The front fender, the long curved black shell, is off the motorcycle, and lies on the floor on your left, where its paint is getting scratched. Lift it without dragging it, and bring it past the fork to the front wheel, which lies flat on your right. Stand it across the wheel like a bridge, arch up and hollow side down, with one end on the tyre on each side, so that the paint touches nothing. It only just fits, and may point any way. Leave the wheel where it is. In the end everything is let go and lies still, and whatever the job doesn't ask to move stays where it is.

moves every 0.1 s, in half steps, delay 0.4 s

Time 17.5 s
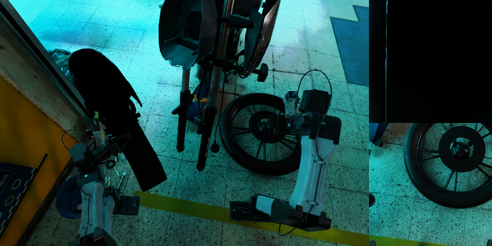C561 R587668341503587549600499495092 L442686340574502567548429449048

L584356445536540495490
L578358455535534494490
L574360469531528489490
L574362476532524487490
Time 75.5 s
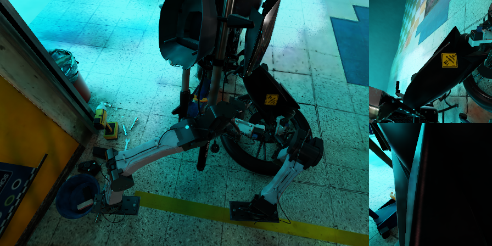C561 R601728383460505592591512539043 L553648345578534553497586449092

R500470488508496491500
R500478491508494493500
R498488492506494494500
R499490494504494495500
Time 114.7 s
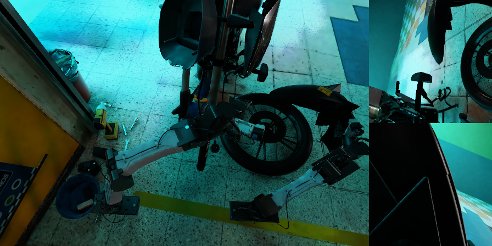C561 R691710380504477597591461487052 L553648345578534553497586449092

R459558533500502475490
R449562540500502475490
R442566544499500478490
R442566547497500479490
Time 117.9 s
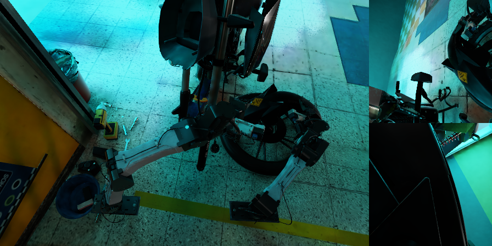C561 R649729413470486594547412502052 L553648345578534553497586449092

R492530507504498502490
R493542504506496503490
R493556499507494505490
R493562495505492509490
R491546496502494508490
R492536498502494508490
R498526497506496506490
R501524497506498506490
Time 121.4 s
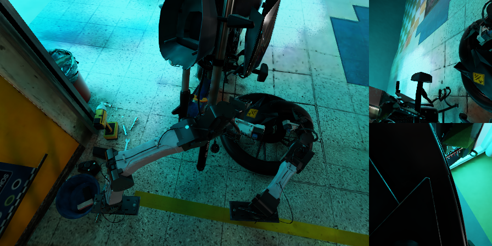C561 R646747411461475589548412497052 L553648345578534553497586449092

R507538496500512509490
R506542494500512509490
R506548494499512510490
R506546494499512510490
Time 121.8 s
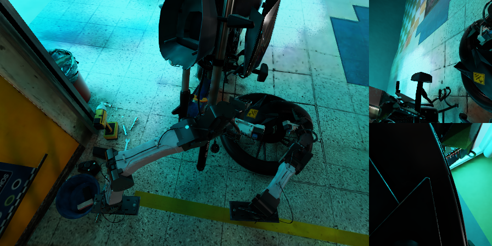C561 R647747410460474588548412496052 L553648345578534553497586449092

R506546494499510510490
R506546494499510510490
R504546495499510510490
R504546495499512510490
R504546495499512510490
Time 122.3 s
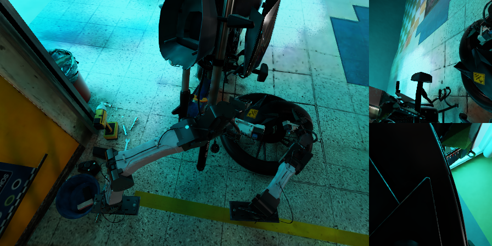C561 R647747410460474588548412496052 L553648345578534553497586449092

R504546495499510510490
R504546495499510510490
R504546495499512510490
R504546495496512509490
R504546495497512511490
R504546495497510511490
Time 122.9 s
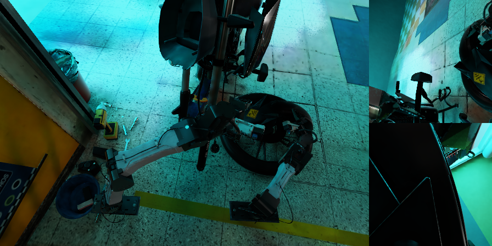C561 R647747410460473588548413495052 L553648345578534553497586449092

R503546498496510509490
R503544498496510509490
R503544498496510509490
R503546498496510509490
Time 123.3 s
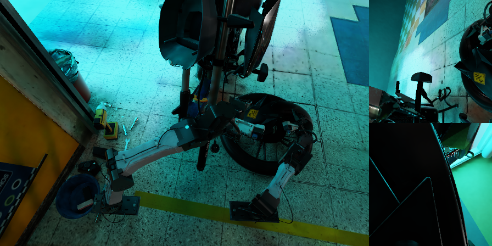C561 R647747410461473588548412495052 L553648345578534553497586449092

R503546498497510511490
R503544498496510509490
R503544498496510509490
R503544498496510509490
R503544498497510511490
R503546498497510511490
R503544498496510509490
R505544497496510509490
R503544498496510509490
R503544498496510509509
R503544498496510509500
R503544498496510509500
R503544498496510509500
R502542496496508509500
R502540496494506510514
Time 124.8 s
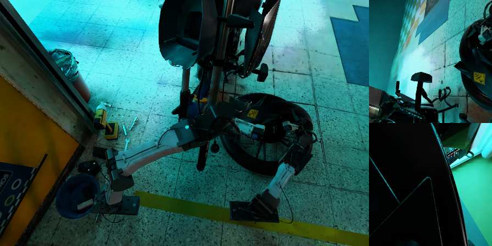C561 R647747410461473588548412494052 L553648345578534553497586449092

R500540496494504510506
R493540495492500507500
R485540495490494503500
R484538496491492500500
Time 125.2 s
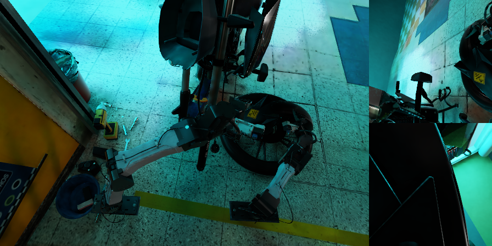C561 R648748410464471589548413491056 L553648345578534553497586449092

R481536495491492500500
R479536496491490500500
R481536495490490499511
R482534492490490499511
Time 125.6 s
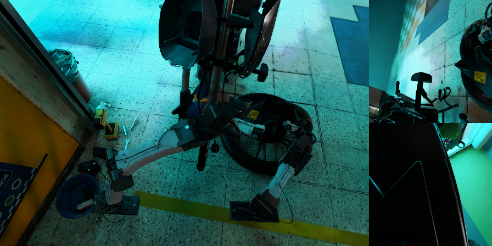C561 R650748410470469590551415488059 L553648345578534553497586449092

R481532490489488497519
R480532489489486497514
R481526488490486494516
R481522488490484494510
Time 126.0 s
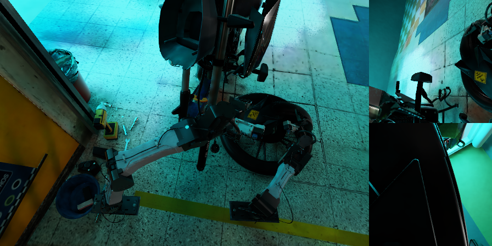C561 R650748410470469590551415488067 L553648345578534553497586449092

R481522488489484493505
R481520488489482493500
R480520489489484493500
R479518491491484492500
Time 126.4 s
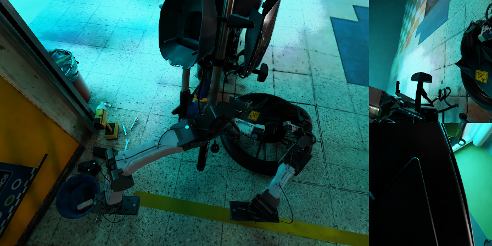C561 R651749410471470591552416489090 L553648345578534553497586449092

R477516492491484492500
R478510494492484491500
R480510493493484492500
R480510493493486492500
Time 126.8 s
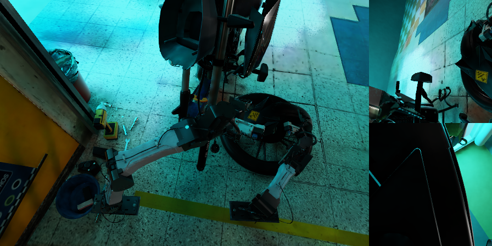C561 R651750409470471591553415490092 L553648345578534553497586449092

R480510493493486492500
R480510493493486492500
R480510493492486491500
R481510495492486491500
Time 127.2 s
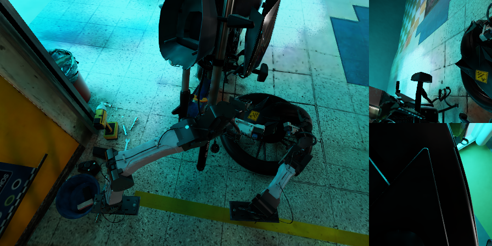C561 R651751409470471591553416491092 L553648345578534553497586449092

R481508495492486491500
R481504495494486490500
R481504495494486490500
R481504495494486490500
R481504495494486490500
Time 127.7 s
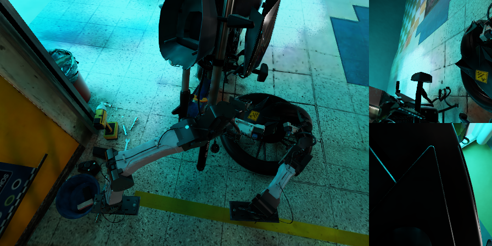C561 R651751409470472591553416492092 L553648345578534553497586449092

R481502495494486490500
R481504495494486490500
R481502495496486489500
R481500495496486489500
R481500495496486489500
R481500495496486489500
R481502495496486489500
R481502495496486489500
R484500496497486490500
R486500496497488490500
R486498496497488490500
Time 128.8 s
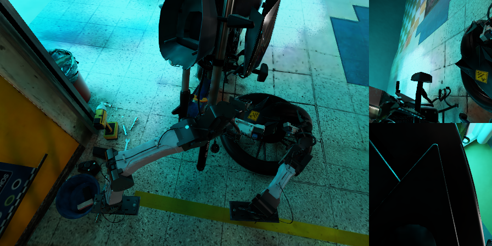C561 R650752409470472591554416492092 L553648345578534553497586449092

R486502496497488490500
R486502496495488491500
R486496492494486490500
R486494487493482488500
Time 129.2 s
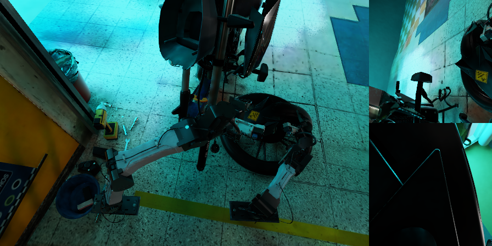C561 R650752409468473591553415493092 L553648345578534553497586449092

R487490485490480487500
R487482485489478485500
R489482476488476486500
R489486469484474488500
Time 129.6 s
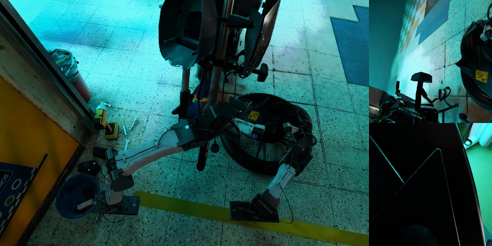C561 R650752408468473591553415494092 L553648345578534553497586449092

R493496460481476490500
R493504456481476490500
R494504453482478489500
R492504449484480488500
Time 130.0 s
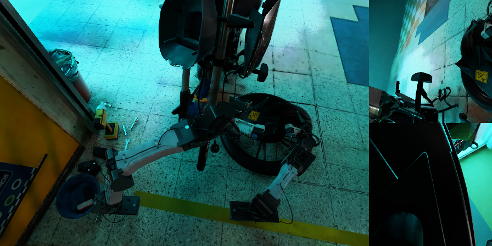C561 R651751406463478590551414500092 L553648345578534553497586449092

R494502446487486489500
R496498445489490488500
R499490438492496486500
R500480436496500484500
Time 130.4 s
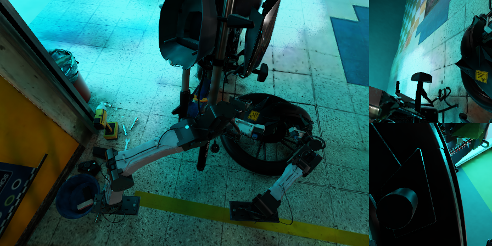C561 R653752399459485590551415509092 L553648345578534553497586449092

R504466434497506483500
R504454434499512482500
R505442440502518483500
R508436445502524483500
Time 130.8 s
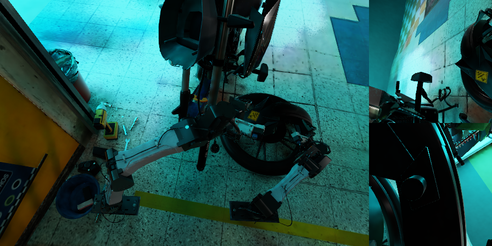C561 R655753390462491592553416513092 L553648345578534553497586449092

R507440455503522485500
R505444465504520486500
R500464479503510489500
R494478490501502490500
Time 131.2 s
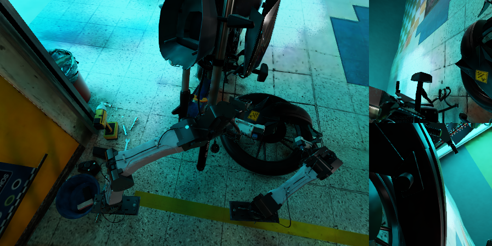C561 R657748379473494596553415509092 L553648345578534553497586449092

R488486495500496491500
R486488496501492493500
R485486497501490493500
R485488497501490493500
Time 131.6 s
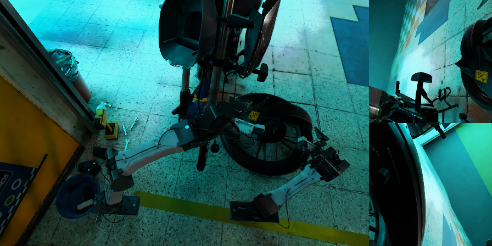C561 R660741374487494599551414502092 L553648345578534553497586449092

R485486497501490493500
R485488497501490493500
R482488496501488493500
R482488496501488495500
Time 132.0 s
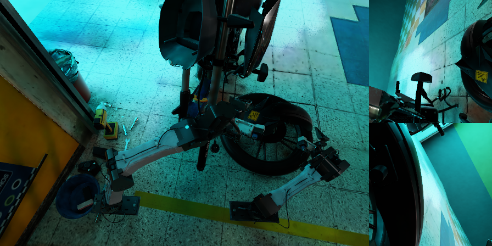C561 R661741374489495599550414501092 L553648345578534553497586449092

R482488496501488495500
R482488496500488496500
R482490496500488496500
R482488496500488496500
R482488496500488496500
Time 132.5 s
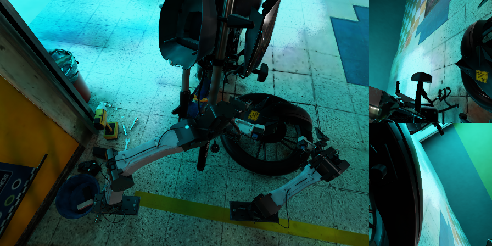C561 R661741374489494599550413500092 L553648345578534553497586449092

R482490496500488496500
R482488496500488496500
R482488496500488496500
R482488496500488496500
R482488496500488496500
R482488496500488496500
R483490498500488496500
R485496497500490496500
R489502497499494498500
R492502498
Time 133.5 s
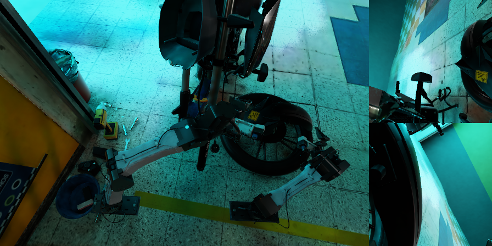C561 R661740374489494599549413500092 L553648345578534553497586449092

R495502499
R495502499
R495500499
R495500499
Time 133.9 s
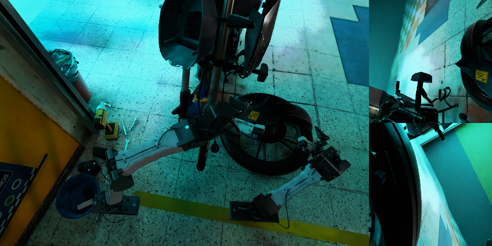C561 R660739374486494599548412502092 L553648345578534553497586449092

R495500499
R495500499
R495500499
R497500499
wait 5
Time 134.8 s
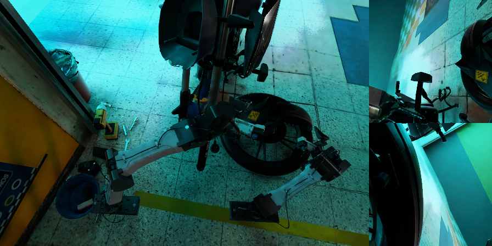C561 R659739374485494599548412503092 L553648345578534553497586449092

done
